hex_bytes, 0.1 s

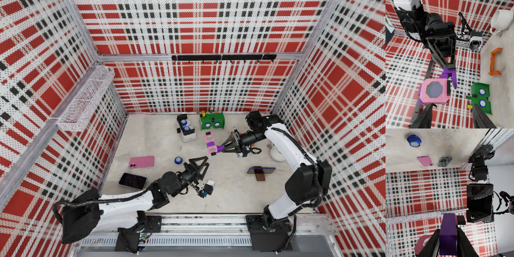R 140 608 381, -89 42 -18, 14 -11 -98, 18. L 56 621 318, 78 -8 62, 17 98 -8, 50. Camera 885, 0 77 63, 100 0 0

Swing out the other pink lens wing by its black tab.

7F280F7FE7FD7FA80BF857FD8187FF7EA7FC7FC7BE
